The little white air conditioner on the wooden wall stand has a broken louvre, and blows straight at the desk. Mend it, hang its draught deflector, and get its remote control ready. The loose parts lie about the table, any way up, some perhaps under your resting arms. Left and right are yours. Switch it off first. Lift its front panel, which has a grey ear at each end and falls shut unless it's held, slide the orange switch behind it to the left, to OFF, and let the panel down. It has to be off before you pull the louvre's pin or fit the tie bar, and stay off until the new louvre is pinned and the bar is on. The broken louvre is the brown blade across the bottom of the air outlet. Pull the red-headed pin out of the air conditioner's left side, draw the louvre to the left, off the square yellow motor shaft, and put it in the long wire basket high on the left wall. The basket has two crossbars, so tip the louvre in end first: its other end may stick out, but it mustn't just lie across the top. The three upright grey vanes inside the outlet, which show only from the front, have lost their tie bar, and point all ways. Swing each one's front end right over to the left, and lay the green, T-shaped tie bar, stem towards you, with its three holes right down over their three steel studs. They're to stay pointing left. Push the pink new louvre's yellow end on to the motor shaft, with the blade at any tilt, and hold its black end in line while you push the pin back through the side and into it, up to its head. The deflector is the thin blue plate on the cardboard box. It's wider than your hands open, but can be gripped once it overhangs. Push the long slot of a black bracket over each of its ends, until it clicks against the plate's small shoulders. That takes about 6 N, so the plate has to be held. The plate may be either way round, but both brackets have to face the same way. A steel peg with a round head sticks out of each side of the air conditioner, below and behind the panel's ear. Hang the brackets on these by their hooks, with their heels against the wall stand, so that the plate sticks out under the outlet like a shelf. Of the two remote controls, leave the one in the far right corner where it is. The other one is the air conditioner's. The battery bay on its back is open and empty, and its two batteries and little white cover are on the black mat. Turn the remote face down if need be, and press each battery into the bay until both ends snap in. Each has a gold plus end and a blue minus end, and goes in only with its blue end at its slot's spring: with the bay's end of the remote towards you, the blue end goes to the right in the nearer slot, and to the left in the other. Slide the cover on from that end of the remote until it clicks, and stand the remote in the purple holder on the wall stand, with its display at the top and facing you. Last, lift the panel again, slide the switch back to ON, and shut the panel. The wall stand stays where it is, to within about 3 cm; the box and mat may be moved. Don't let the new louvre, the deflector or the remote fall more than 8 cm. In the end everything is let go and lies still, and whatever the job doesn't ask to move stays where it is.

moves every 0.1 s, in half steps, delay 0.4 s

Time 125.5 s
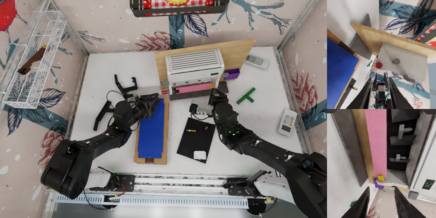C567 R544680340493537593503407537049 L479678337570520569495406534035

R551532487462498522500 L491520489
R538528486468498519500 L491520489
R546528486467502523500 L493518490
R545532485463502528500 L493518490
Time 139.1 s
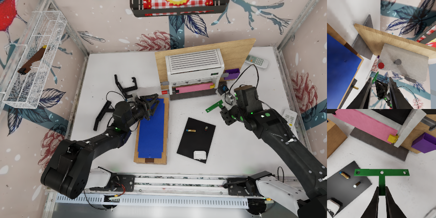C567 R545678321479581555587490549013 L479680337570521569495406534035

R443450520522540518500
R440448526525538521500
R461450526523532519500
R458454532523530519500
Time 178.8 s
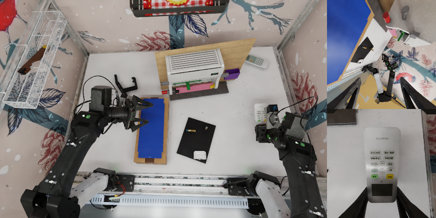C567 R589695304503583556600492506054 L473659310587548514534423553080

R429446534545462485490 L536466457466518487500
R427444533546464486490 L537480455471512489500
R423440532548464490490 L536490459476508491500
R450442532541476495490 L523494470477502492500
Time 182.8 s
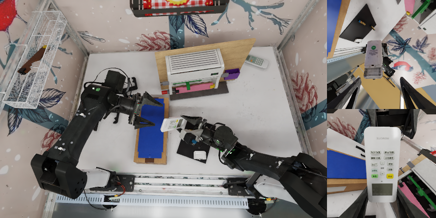C567 R502675306415510551535438570054 L482653305590540484541435564080

R493438510517500517490 L498494490494500497500
R493438510517500517490 L498496490493500499500
R493438510517500517490 L498496490493500499500
R493438510517502517490 L498496490493500499500
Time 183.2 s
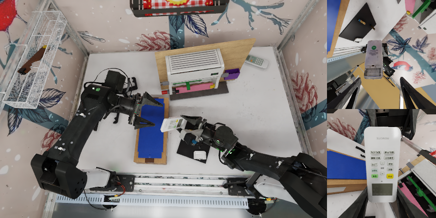C567 R502674306415510551535438570054 L482653304590540484540435564080

R495438511517502517490 L500496492494500497500
R495438511517502517490 L500494492494500497500
R495438511517502517490 L498496493
R495438511517502517490 L498496493
R495438511517502517490 L498496493
R495442511516502515490 L498496493
R496450510513502512490 L498496493
R497466506510502510490 L500496494
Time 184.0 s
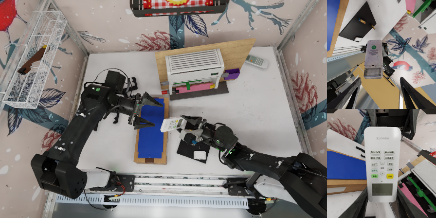C567 R501673306414508551536438570054 L482653304590539483540435565080

R500478503506500506490 L498496496
R500482503504500504490 L498498496
R500486503
R500484503
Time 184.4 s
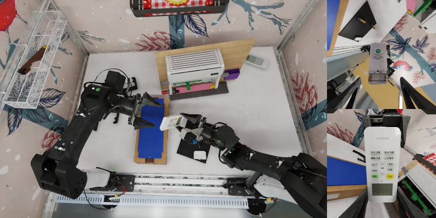C567 R501669307414502551538436567054 L482653304590539483540435565080

R500486503
R502486504
R500486503
R500486503
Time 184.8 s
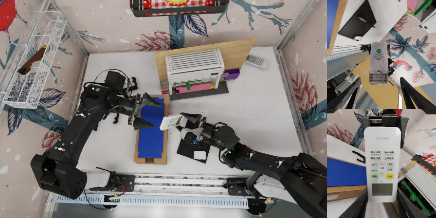C567 R501669307414502551539436567054 L482652303591538482540436566080

R500486503
R500486503
R500486503
R500486503
R500486503
R500488503
R501492501
R501494501
R503494500
R503494500
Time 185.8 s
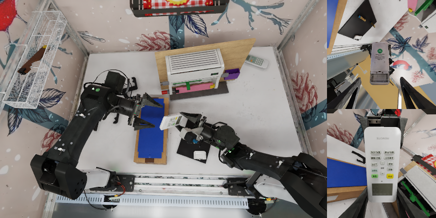C567 R500668307414501551539436566054 L482652303591538482540436566080

R501494499
R501494499
R501494499
R501494499
R501494499
R501494499
R501494499
R500496500
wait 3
L517508497
L532516495
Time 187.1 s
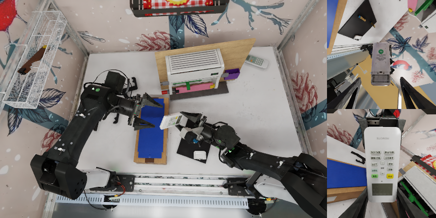C567 R501667307414500552540436566054 L482652303591538482540436566080

L534514496
L535510503503496500500
L530508512506494500500
L527508512504494501500
L523506516506494503500
L522508518506494503500
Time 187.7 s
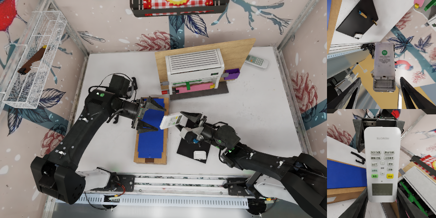C567 R501667307414500552540436565054 L486655300591537480540437566080

L519510515506494503500
L519510515507494504500
L519508515507494504500
L519508515507494504500
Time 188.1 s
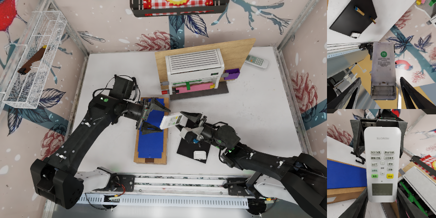C567 R501667307414500552540436565054 L490655299591536480539437567080

L513508515507494504500
L509506517507494504500
L505502518509494503500
L505502515509496503500
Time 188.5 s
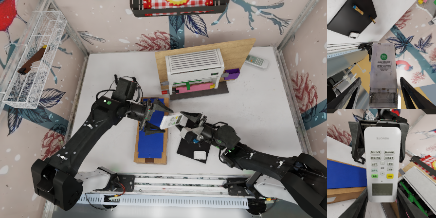C567 R501667307414500552540436565054 L492656299591536480539437568080

L503504514509496503500
L503504514507496504500
L503504514507496504500
L503504514507496504500
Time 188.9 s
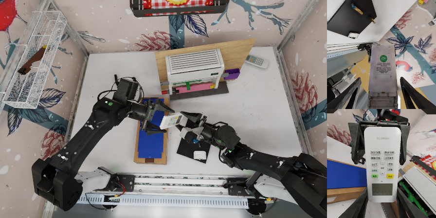C567 R501667307414500552540436565054 L493657299591536481539437568080

L503504514507496504500
L503504514507496504500
L503504514507496504500
L503502511507496504500
L503500508506498503500
L502498507
L503498506
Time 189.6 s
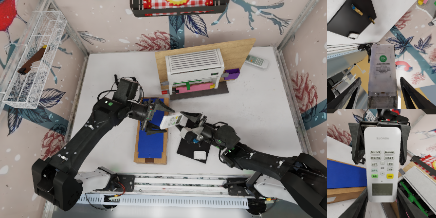C567 R501667307414500552540436565054 L493657300591537482539437567080

L502496504
L502496504
L502496504
L502496504
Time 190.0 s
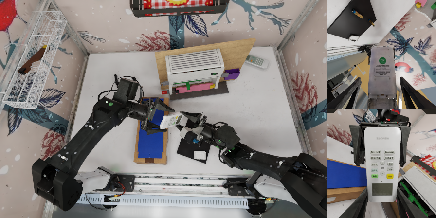C567 R501667307414500552540436565054 L493658300591538483539437567080

L502496504
L502496504
L502496504
L502496504
L502496504
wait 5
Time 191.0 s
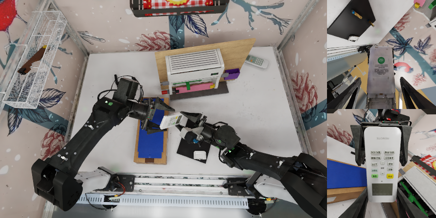C567 R501667307414500552540436565054 L493657301591538483539436566080

hold
hold
hold
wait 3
L500500500500500500460
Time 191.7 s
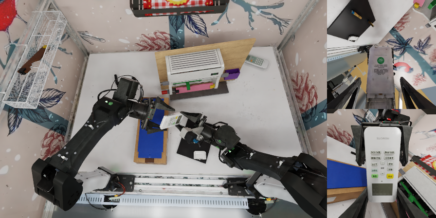C567 R501667307414500552540436565054 L493657301591538483539436566080

L500500500500500500460
L500500500500500500460
L500500500500500500460
L500500500500500500460
L500500500500500500460
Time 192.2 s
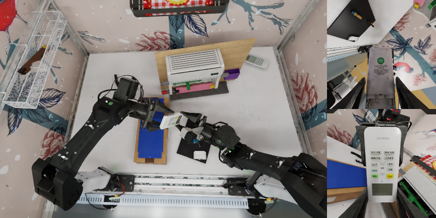C567 R501667307414500552540436565054 L493657301591538483539436566054

hold
hold
hold
hold
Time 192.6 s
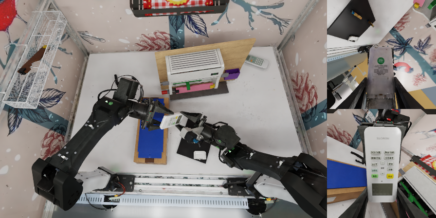C567 R501667307414500552540436565054 L493657301591538483539436566054

R501500499500500500516
R501500499500500500516
R501500499500500500515
hold
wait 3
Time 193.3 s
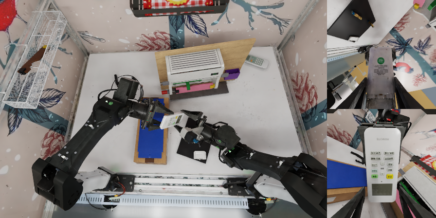C567 R501667307414500552540436565069 L493657301591539484539436566054

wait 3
R525506485
R549512469497500497500
R567506467497504497500
R569506471496504496500
R555492494496510496500
R546492513493512496500
R539486523490516496500
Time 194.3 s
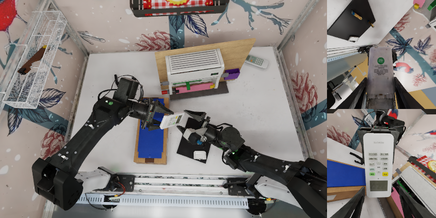C567 R507663305415495553543435563069 L493657301591538484539436566054

R539478532491518497500 L510498501507502501490
R542458531494520500500 L521498507514504505490
R546452533496520502500 L531496511523506508490
R550456531493522502500 L536500517529506511490
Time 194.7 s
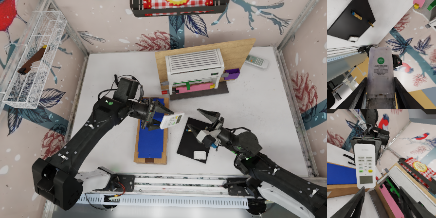C567 R517654305420490559550434556069 L493657301591538483539436566054

R555460530492524500500 L536506520531504513490
R556464525489524500500 L537510522533502515490
R561464522489524500500 L540512524534502516490
R564468520487524499500 L542512526537504516490
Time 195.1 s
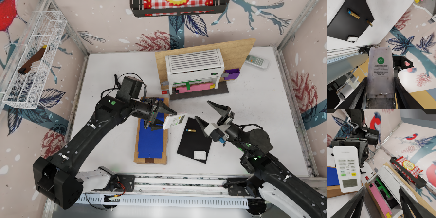C567 R524642309427483566558433547069 L498656301589542482544432559054

R563472518487522499500 L542512529539504515490
R567478514484522499500 L542514529541504515490
R570480511482522499500 L542514529541504515490
R568486510480522498500 L543514530541504515490
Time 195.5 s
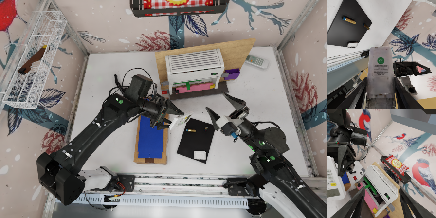C567 R534632311435480574564433538069 L504657301585549484551429548054

R571496510476522499500 L543514533544504514490
R574506509470524499500 L546516533546504513490
R568516510470520499500 L542514534544504512490
R565534515463518501500 L545514534544504512490
